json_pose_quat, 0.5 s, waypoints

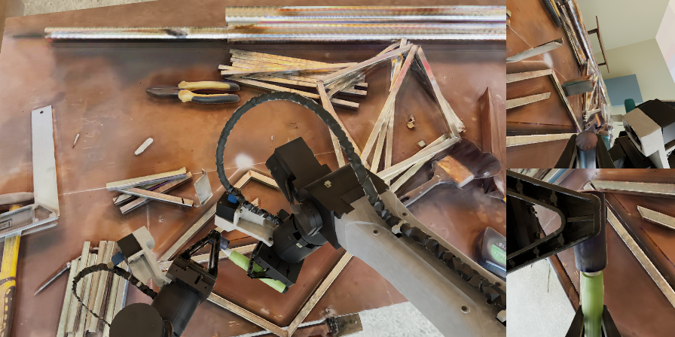R 226 -95 101, -1 54 -84, 66 -63 -41, 16. L 282 -43 129, 71 -69 -15, -8 -29 95, 18. Camera 91 -43 702, 44 -15 -88, -33 -95 0
{"right": {"position": [0.226, -0.095, 0.101], "rotation": [0.264, -0.897, -0.343, -0.095], "gripper": 0.016}, "left": {"position": [0.282, -0.043, 0.129], "rotation": [0.563, 0.730, 0.200, 0.332], "gripper": 0.018}}

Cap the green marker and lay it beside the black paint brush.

{"right": {"position": [0.228, -0.094, 0.102], "rotation": [0.267, -0.894, -0.347, -0.101], "gripper": 0.001}, "left": {"position": [0.275, -0.047, 0.118], "rotation": [0.555, 0.746, 0.194, 0.313], "gripper": 0.005}}
